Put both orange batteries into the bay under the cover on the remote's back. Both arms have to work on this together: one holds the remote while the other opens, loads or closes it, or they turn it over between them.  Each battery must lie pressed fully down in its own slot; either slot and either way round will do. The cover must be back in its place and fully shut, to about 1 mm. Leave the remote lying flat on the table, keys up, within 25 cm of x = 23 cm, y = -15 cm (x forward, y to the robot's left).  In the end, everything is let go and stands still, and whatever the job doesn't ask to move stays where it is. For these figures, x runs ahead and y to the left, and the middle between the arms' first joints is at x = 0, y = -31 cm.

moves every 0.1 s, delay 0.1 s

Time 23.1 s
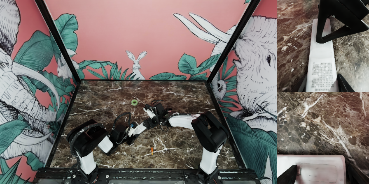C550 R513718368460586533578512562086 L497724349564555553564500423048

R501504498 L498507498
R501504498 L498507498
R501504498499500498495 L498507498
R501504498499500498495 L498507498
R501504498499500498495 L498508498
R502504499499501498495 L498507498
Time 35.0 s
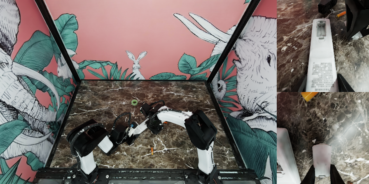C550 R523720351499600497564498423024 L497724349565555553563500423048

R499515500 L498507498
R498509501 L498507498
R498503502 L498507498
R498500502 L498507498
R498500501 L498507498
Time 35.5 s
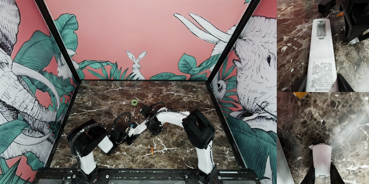C550 R524724351499600496564497423024 L497724349565555553563500423048

L498507498
L498507498
R498500501 L498507498
L498507498
R498500501500501501514 L498507498
R498500501500501501508 L498507498
R498500502 L498507498
R497500503 L498507498
R498500501 L498507498
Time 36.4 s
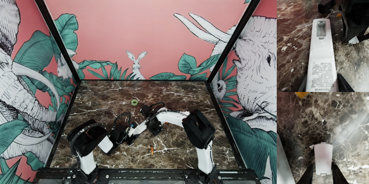C550 R524724351499600496564498423031 L497724349565555553563500423048

L498507498
L498507498
R499497500500500500505 L498507498
R500493500500500500505 L498507498
R499482501500500501506 L498507498
R498471502 L498507498
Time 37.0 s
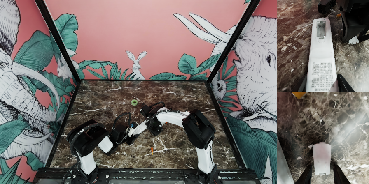C550 R524724350500600496564497423036 L497724349565555553563500423048

R497464502 L498507498
R498460501 L498507498
R501466499 L498507498
R502472498 L498507498
R502478498 L498507498
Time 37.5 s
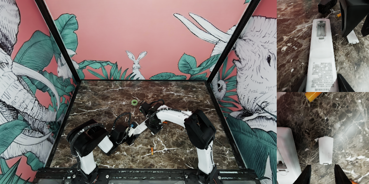C550 R523718352499600496564497423038 L497724349565555553563500423048

R501481499 L498507498
R500481500 L498507498
R499482501 L498507498
R499488500 L498507498
R499495500 L498507498
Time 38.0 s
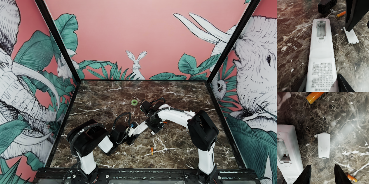C550 R523713351498600497564499423038 L497724349565555553563500423048

L498507498
R500502499 L498507498
R499502500 L498507498
R499502500 L498507498
R499502500 L498507498
R499502500 L498507498
R499502501 L498507498
R499502501 L498507498
R500502501 L498507498
R499502501 L498507498
R498503483503487498500 L498507498
R497504466506475497500 L498507498
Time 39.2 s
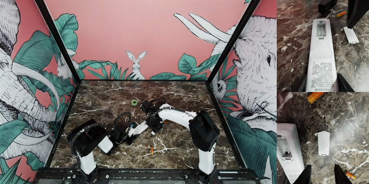C550 R523712351498600497564499423038 L497724349565555553563500423048

R499504451509464496494 L498507498
R499499449511459496494 L498507498
R498496456513458497490 L498507498
R498499460514459497494 L498507498
R500502461514460496500 L498507498
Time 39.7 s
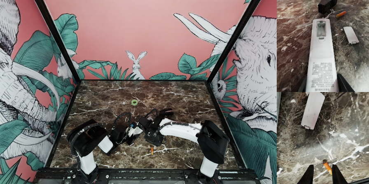C550 R520713330501600503591500459029 L497724349565555553563500423048

R501502463513462496500 L498507498
R500500471512467497500 L498507498
R500500477511472498500 L498507498
R501500490509483499500 L498507498
R503500499507491499500 L498507498
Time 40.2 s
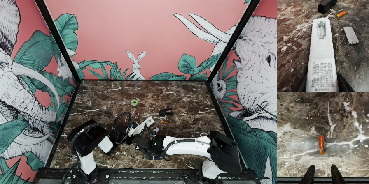C550 R518714312501599513600499502027 L497724349565555553563500423048

R503500505506496499500 L498507498
R504500506505497499500 L498507498
R505500506504498499500 L498507498
R505500505504499499500 L498507498
R504500504503499499500 L498507498
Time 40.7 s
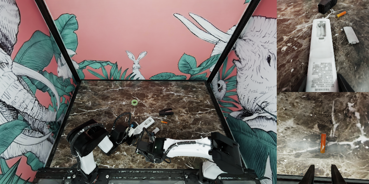C550 R518714312501599516600498508027 L497724349565555553563500423048

R502499503 L498507498
R501500502 L498507498
L498507498
L498507498
L498507498
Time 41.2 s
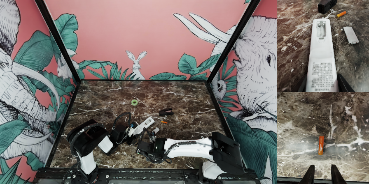C550 R518714313501598519600497508027 L497724349565555553563500423048

L498507498
R499506502500504501500 L498507498
R498513505500507500500 L498507498
R498520504500507500500 L498507498
R499525503500506500500 L498507498
R501525502500505499500 L498507498
